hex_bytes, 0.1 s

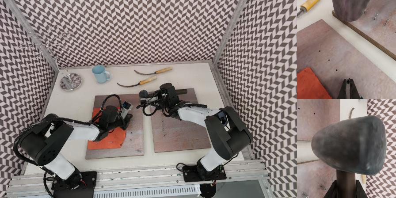R 22 726 492, -46 57 68, -8 -79 61, 24. L -111 801 403, 56 58 59, 75 -4 -66, 5. Camera 847, -1 84 54, 100 1 0

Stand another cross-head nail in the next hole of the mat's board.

800800800800800800FFF7ED7FE808800800800FFF
